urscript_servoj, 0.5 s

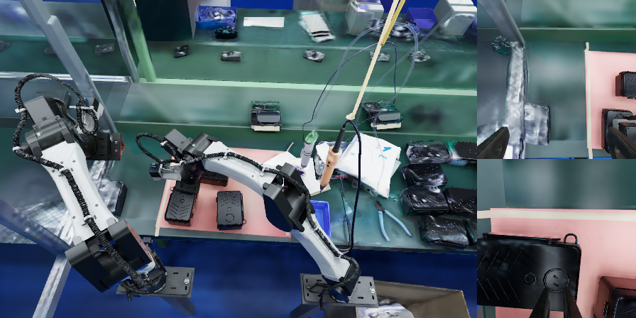R joints 58 136 126 -63 -10 -30, 258 206 79, 0 33 -94, 100 -1 0, 13. L joints 38 75 84 -68 22 32, 279 395 267, 61 -1 -80, -1 -100 1, 94. Camera -164 23 891, 56 2 -83, 5 -100 1
servoj([1.0084, 2.3819, 2.1971, -1.0950, -0.1772, -0.5286]) # right
rq_move(220) # right
servoj([0.6555, 1.3118, 1.4587, -1.1823, 0.3844, 0.5515]) # left
rq_move(0) # left

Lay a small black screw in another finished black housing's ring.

servoj([0.9656, 2.0964, 1.8612, -1.0436, -0.1631, -0.6266]) # right
rq_move(222) # right
